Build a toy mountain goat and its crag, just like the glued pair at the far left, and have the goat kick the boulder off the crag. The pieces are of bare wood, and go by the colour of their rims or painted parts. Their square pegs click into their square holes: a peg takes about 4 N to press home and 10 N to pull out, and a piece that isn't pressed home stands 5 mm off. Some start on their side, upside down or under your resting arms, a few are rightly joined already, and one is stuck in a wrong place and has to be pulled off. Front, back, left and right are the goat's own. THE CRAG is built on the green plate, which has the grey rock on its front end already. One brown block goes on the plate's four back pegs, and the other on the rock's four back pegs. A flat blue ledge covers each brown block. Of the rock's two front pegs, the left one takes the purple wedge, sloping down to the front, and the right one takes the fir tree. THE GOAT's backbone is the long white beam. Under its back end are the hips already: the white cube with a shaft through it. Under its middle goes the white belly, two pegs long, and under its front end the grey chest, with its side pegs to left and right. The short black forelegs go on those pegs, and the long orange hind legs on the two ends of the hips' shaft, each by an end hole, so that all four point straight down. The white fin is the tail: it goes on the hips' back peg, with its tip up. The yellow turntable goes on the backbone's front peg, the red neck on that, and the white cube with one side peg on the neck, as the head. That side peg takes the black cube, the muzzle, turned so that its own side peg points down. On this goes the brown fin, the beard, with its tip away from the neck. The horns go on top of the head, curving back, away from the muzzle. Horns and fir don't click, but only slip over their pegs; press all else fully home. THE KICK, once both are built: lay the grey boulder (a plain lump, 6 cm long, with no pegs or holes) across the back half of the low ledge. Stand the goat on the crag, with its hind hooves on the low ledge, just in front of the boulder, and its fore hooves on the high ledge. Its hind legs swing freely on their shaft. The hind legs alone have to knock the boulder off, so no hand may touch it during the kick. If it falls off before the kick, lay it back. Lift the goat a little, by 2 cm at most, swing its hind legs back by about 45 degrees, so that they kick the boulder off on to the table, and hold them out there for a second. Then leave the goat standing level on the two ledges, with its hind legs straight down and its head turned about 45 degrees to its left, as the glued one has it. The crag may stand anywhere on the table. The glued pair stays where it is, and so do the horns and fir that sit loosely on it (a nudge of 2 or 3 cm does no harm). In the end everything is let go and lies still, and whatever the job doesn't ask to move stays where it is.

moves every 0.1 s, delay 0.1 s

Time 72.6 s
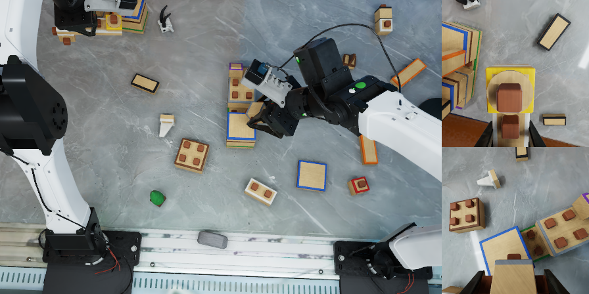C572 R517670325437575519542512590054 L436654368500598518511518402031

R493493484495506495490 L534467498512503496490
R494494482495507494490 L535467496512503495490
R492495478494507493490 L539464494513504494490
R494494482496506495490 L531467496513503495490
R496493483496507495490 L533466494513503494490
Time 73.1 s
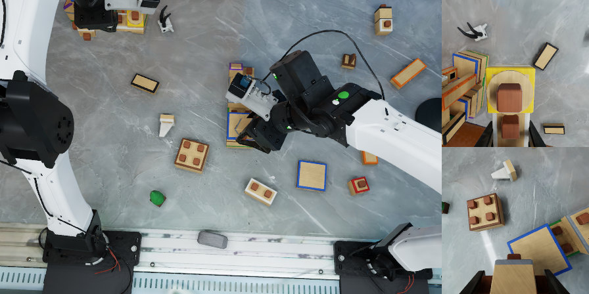C572 R512671316443581514545517588054 L449648365506597525504525403031

R496493481496508494490 L534466493513503494490
R495492477495508493490 L539463491513504493490
R496492482497506495490 L531467494512503494490
R499492483498507494490 L532466491512504493490
R500493480498508493490 L532466489512504492490
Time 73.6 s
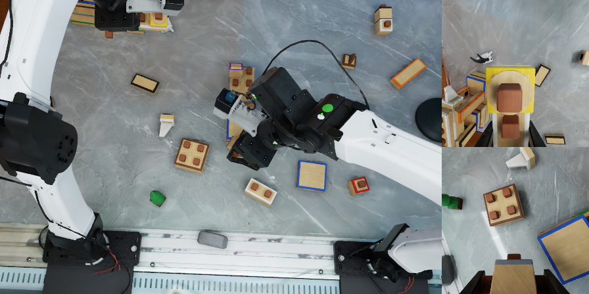C572 R509671308449586510550520584054 L461642361512594530499531405031

R498492476498509492490 L537464485513504492490
R499491482499507495490 L530467489512503492490
R502491483499508494490 L533470487510504492490
R503491481500509493490 L534475486509504491490
R502491476500509492490 L539478482508505491490
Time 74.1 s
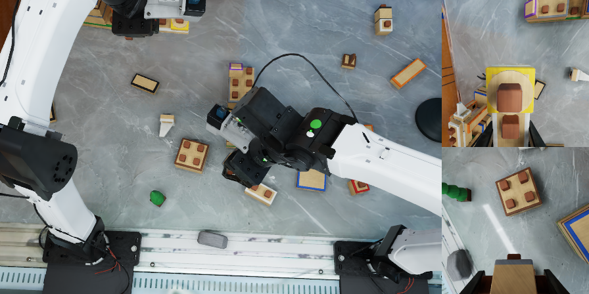C572 R507671299458590509557519580054 L472637355519592534495535407031

R502490472500509492490 L544485478505507491490
R506490474501510492490 L544489479504507492490
R508489476502511492490 L541495480502506493490
R508490485502509494490 L528493487503503493490
R509489486503509494490 L527494486503503493490
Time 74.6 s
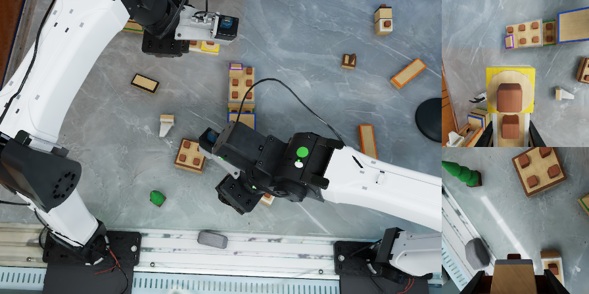C572 R505670285466594508562516577054 L487640345526593527485531406031

R510489484504510494490 L529496483502503494490
R511488479505510493490 L534499479501504494490
R509488484505508495490 L528493483502504494490
R511487487506509495490 L526495482502503494490
R513487486507509495490 L527497480501503494490
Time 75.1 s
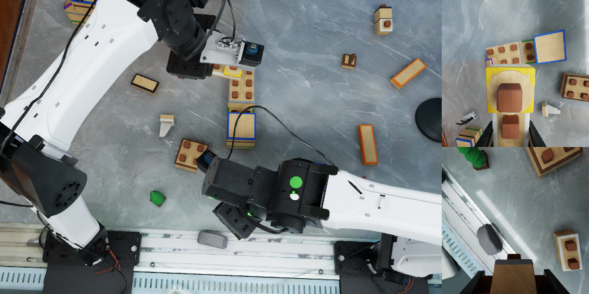C572 R507668277474596510567510573054 L496645337528594519479526406031

R514485482508510494490 L530503475499504495490
R512486486507507496490 L526496480501504494490
R513486489508509497490 L525496479501504494490
R516485489509509497490 L525499477500504494490
R518483486511510497490 L527503471499504495490
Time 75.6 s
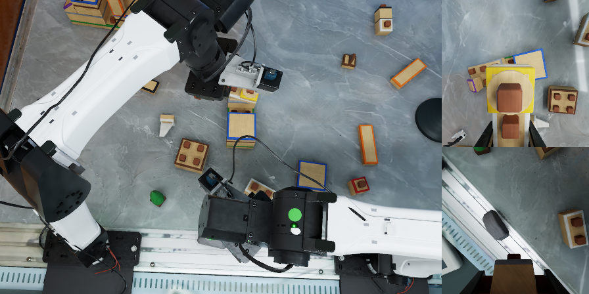C572 R509666268481597516572503569054 L504651328527596511472519406031

R514484490509508498490 L523498477500503494490
R516483493510509499490 L522497476500503494490
R518482493512509499490 L521498474499503495490
R520480490514509500490 L523502468498504496490
R516482494512507500490 L520498474499504495490
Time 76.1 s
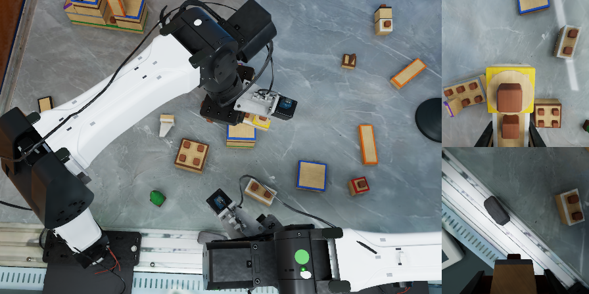C572 R513662258484596524575496566054 L511657316525597503465512407031

R516486499512508502490 L518499473499504495490
R517491499513508503490 L517501472498503495490
R519493495515508503490 L518505466498504497490
R517495498513506502490 L517499472499503495490
R514506508511507501490 L516501472499503495490
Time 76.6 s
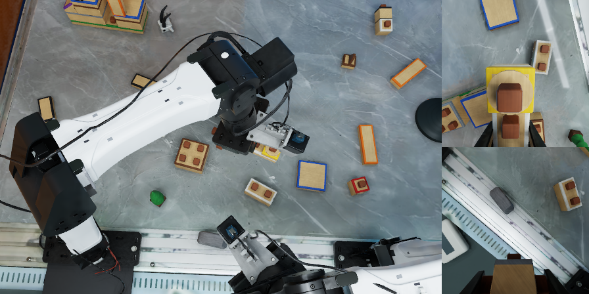C572 R515660250482593532577493564054 L516663303522597495457505410031

R511515514510506501490 L514505472498503496490
R509522513509504501490 L514511468498504497490
R505513510507503502490 L513504475499503495490
R501509509506502504490 L513508483500501494490
R499507508506501504490 L512510491501499494490
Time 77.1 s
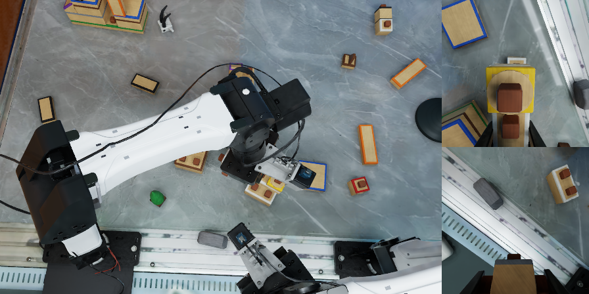C572 R518667251485592536580489559054 L518670293518598489452499412031

R502510508506501503490 L511513494501499494490
R502508508506501502490 L512511494501500494490
R502505508506501502490 L512506495502500494490
R502504509506501502490 L512505497502500494490
R503504509506501501490 L511505498501499495490
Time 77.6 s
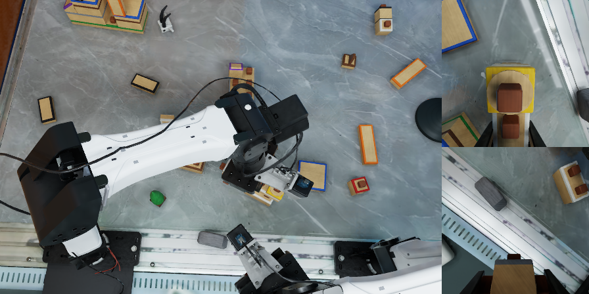C572 R518671251484592536580491559054 L518677291519598489452500412031

R503505509507501501490 L509505499501499495490
R503504509507501501490 L509506498501499496490
R504505510507501500490 L508506497501500496490
R504505510507500500490 L509506497501500496490
R504505510507500500490 L508505498501500496490
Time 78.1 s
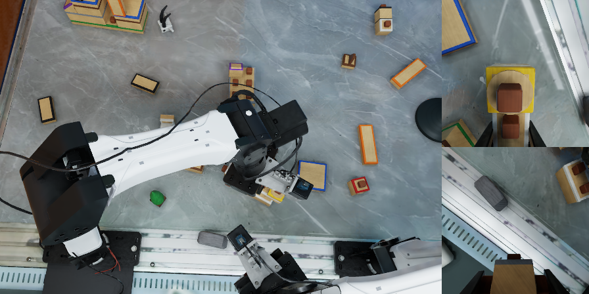C572 R518673251483592536580492559054 L519680291520597489452500412031

R504503510507500500490 L508502498501500496490
R504501510507500500490 L507499499501499496490
R504500510507500500490 L507497499501499496490
R505500510507500499490 L506497498500500496490
R505500510507500499490 L506497498500500497490
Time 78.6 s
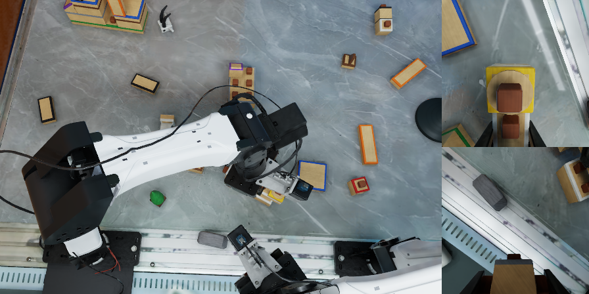C572 R518674251483591537580492559054 L520682291521597490452501412031

R504499508506500499490 L505497498500500497490
R503499506504500499490 L505497498
R503499504 L504497498
R503500502 L502497499
R503500501 L501497500
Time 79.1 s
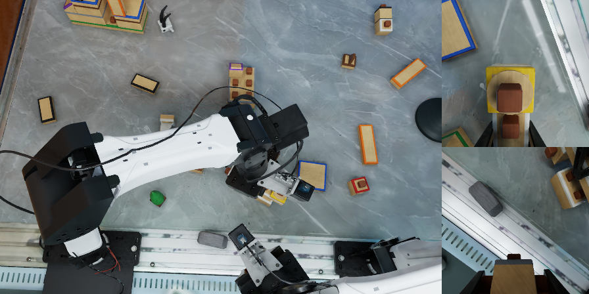C572 R518674253483589541580489558054 L521682291522597489452501412031

L500497500
L500497500
L500497500
L500497500
L500497500
L500497500
L500498500
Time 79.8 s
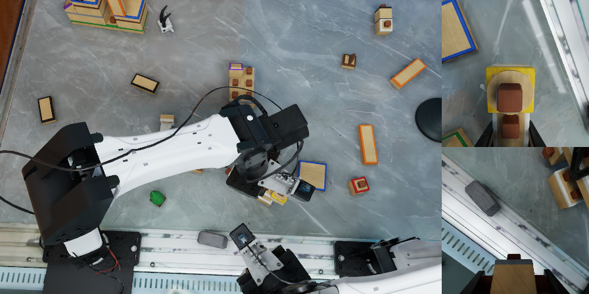C572 R519674254484589542580488558054 L521682291523597489452502412031

hold
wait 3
L501502498
L503504496
L505506495
L506507496
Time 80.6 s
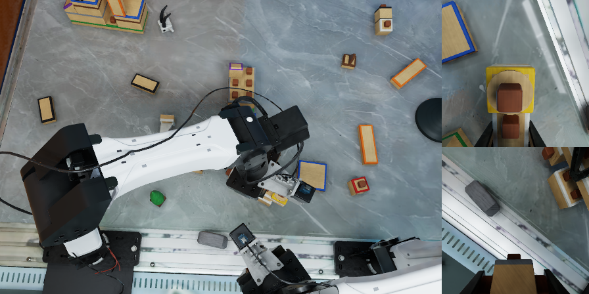C572 R519674254484589542580488558054 L521682289523597489452502412031

L505507499
L504509500
L503512501
L502512501
L502511501
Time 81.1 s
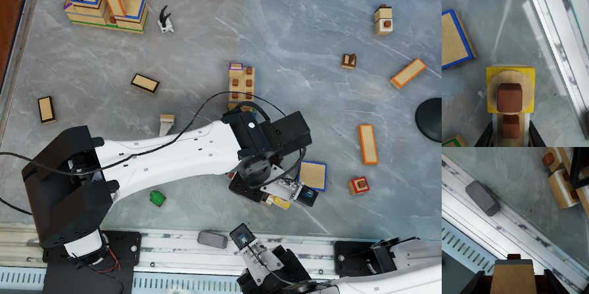C572 R519674254483590541580488558054 L523682288524596490452503412031

L502509502
L501509502
L501509501
L500509501
L500508501
L500506501
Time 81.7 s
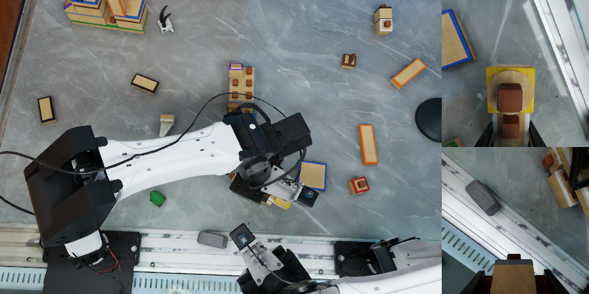C572 R519674253484590541580488558054 L523684288524597489452502412031

L500503501
hold
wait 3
L500499502501501501490
L500500501
L500501501
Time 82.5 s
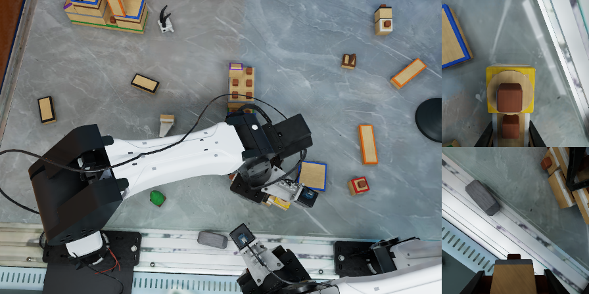C572 R519674253484590541580488558054 L523685289523597490452502412031

L501501501
L501501501
L501503500
L501503500
L500503500
L499503500
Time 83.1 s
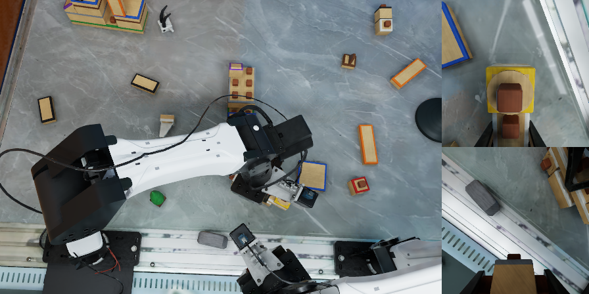C572 R519674253484590541580488558054 L523686289522597490452502412031

L499502500
L499502500
L499502500
L499502500
L499502500
L499502500
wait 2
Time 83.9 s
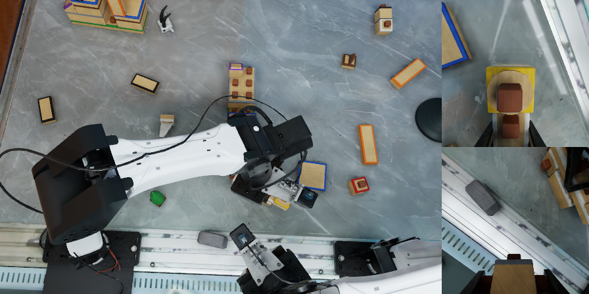C572 R519674253483590541580488558054 L523686289522597490452502412031

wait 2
L492512498499499504490
L484524497498499509490
L477530495498499513490
L470535493497499516490
L462540491496499520490
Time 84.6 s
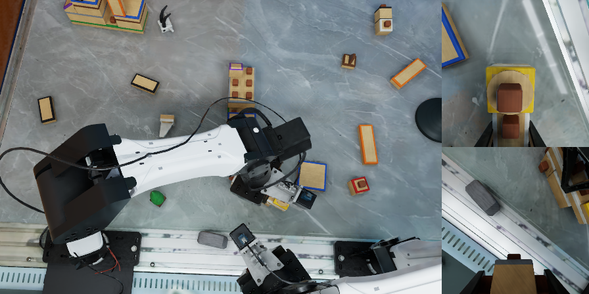C572 R519674253483590541580488558054 L523688289522597490452502412031

L454544489495499524490
L455544489495499524490
L456542489495499523490
L470530492497499516490
L483520495498499510490
L491512497499499505490
L497506498499500502490
L500500499499500500490
L502494500500500499490
L502495500
L502496500
L502496500
L502496500
L502496500
L502496500
L502496500
L502497500
L502497501
L502497501
L502497501
L502497500
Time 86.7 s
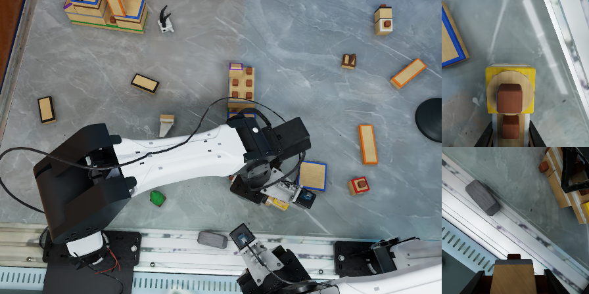C572 R519674253483590541580488558054 L523688289523597490452502412031

L501498500
hold
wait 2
L500491500
L500482500
L498468502
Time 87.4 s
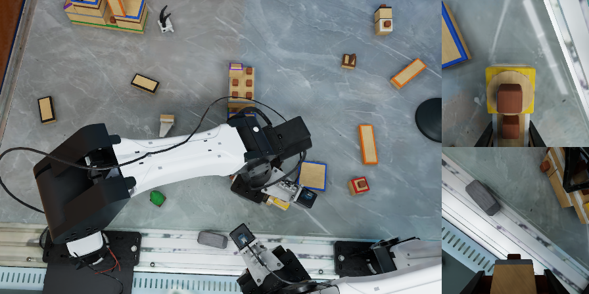C572 R519674253483590541580488558054 L523686289522597490452502412031

L495458504499498498490
L494464502
L483468508495495494490
L474474515491492491490
L475481515491492492490
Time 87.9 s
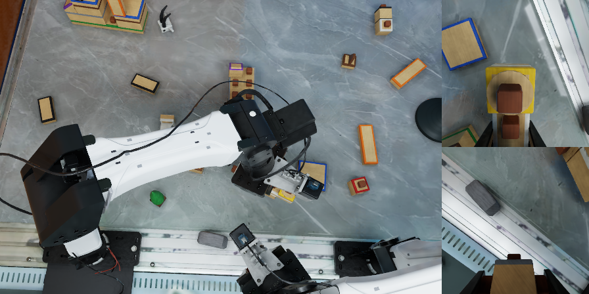C572 R519674253483590541580488558054 L522674293528595488456502410031

L472483514490491489490
L472484511488491486490
L469483510487490482490
L469478515489489479490
R501500502 L472476512492490477490
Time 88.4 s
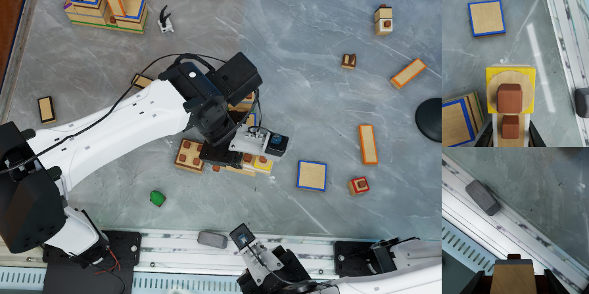C572 R519674253483590541580488558054 L508668303544588483474495404031

R502500505499501498490 L475476508493491475490
R510500516495500493490 L476476506495491474490
R518501527491499488490 L476475506497491473490
R528500534486498486490 L478475504499491474490
R535501532483495484490 L479475503501492474490
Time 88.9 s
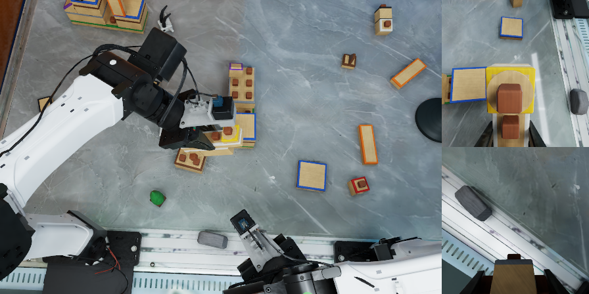C572 R521673261489593535582489556054 L494660309568572489492492401031

R532504519485492486490 L487480500501495479490
R537506514482490487490 L490482502503495479490
R541506512478489488490 L490483505504494477490
R542503511476490492490 L504490512505493477490
R539500505476489496490 L522494520507494477490
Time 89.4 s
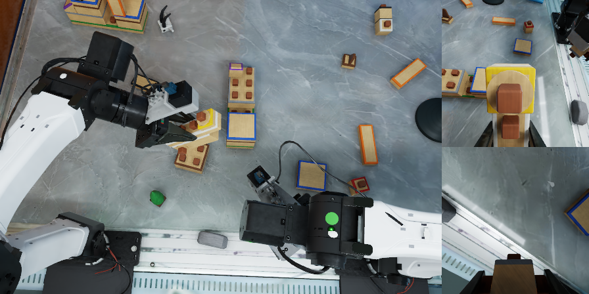C572 R532671274496599515581494558054 L487655312583556501505495400031

R533501496478487499490 L534496523507496479490
R530500493478487503490 L541490521507497477490
R529498492478488507490 L545484519506497474490
R523498490481490507490 L538483514505498477490
R520495488482489511490 L535474504504499475490
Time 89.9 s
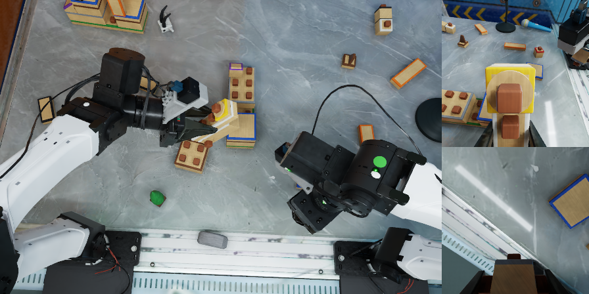C572 R544668278489599495577512562054 L501659316593537505508494400031

R518493486483489515490 L533465496504500473490
R517490488484491520490 L530461482503503470490
R514487486487491524490 L526459473501506470490
R506485485491490526490 L516457472501506472490
R501485486494491528490 L509456472502506474490
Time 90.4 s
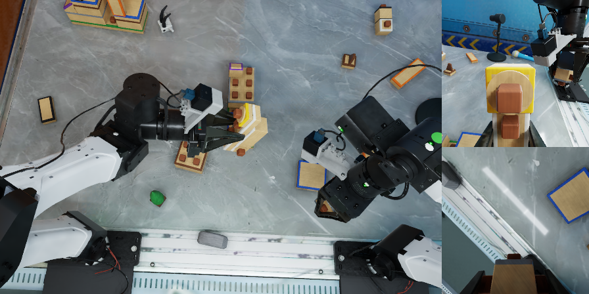C572 R551663279467593486570534563054 L512652309599510500502486401031

R493485492498492529490 L503461477504505479490
R488485498501493529490 L500469482504504484490
R480485505504493529490 L498478489504501489490
R475485510506494529490 L497486493503500492490
R472484516509495529490 L497493495502499495490
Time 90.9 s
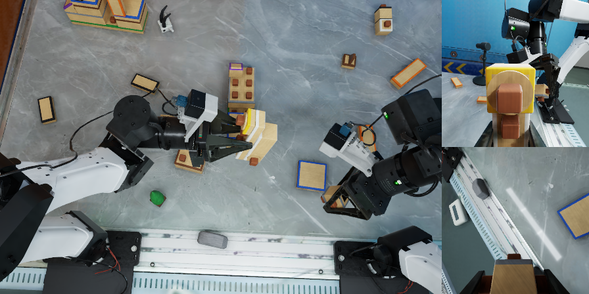C572 R550658282442581490555548568054 L513643303600494495494487401031

R472482520511496529490 L497495497502499496490
R474479522513496529490 L498497498502499497490
R477477523513496529490 L498497498502499497490
R480475522515496529490 L498498498502499498490
R482473521515495528490 L499497499502499498490
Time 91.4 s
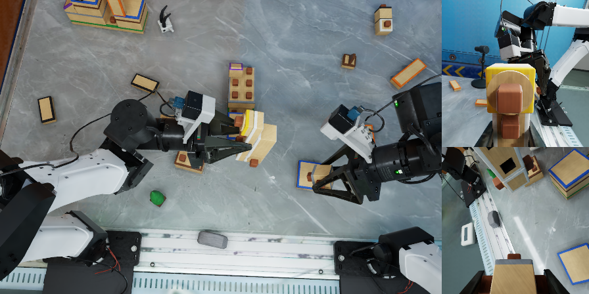C572 R543652291422563502541548578054 L513643302600492495494487401031

R484472519516494528490 L499497500
R486470518518494527490 L500497501
R490471515518493526490 L500499501
R493470513519493525490
R495469511521492525490
